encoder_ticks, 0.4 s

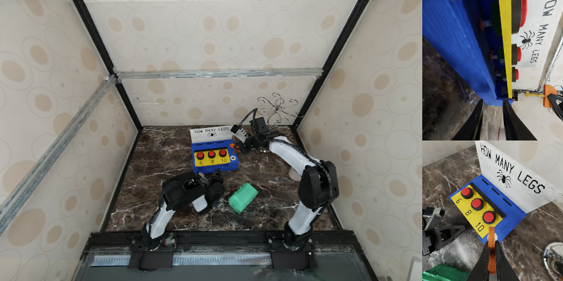R joints 19 100 83 -36 -24 -28, 408 -87 193, 37 57 -73, 82 -57 -2, 9. L joints -58 124 38 68 -46 -93, 330 9 56, 96 -17 -20, 17 -21 96, 30. Camera -135 40 883, 65 1 -76, 0 -100 -1
2267,3189,2998,1638,1774,1733,9,1387,3457,2480,2824,1521,987,30

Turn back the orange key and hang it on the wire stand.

2267,3189,2998,1638,1773,1733,0,1441,3280,2340,2828,1673,1164,23
